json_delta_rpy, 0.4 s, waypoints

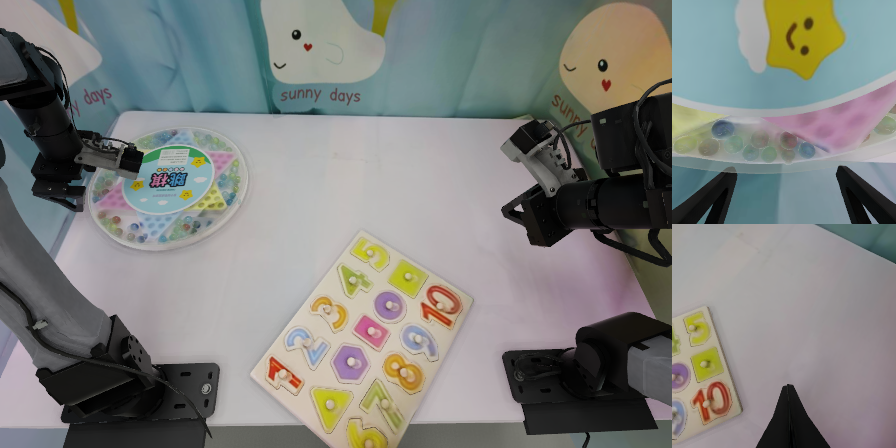R 213 -224 122, 48 28 -83, 50 -87 0, 0. L 346 491 29, -6 19 -98, -99 -9 4, 92. Camera -59 55 546, 52 -4 -86, -4 -100 2

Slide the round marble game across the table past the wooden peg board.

{"left": {"position": {"x": 7.4, "y": -16.1, "z": -7.2}, "rotation": {"roll": 0.3, "pitch": -1.4, "yaw": 0.5}}}
